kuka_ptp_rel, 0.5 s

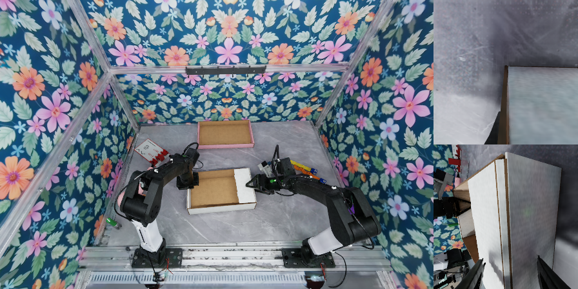R joints 15 89 42 -11 -47 32, 281 -102 74, 13 79 -59, 2 -60 -80, 60. L joints -20 104 67 -51 0 -26, 302 200 25, 1 0 -100, 11 -99 0, 10. Camera -107 50 910, 61 1 -79, 0 -100 -2

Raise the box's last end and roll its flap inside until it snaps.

R: PTP_REL {A1 0.14, A2 -0.57, A3 -0.44, A4 0.37, A5 0.46, A6 0.32}
R: GRIP(59.4)
L: PTP_REL {A1 0.06, A2 0.00, A3 -0.01, A4 0.00, A5 0.00, A6 0.06}
L: GRIP(0.0)
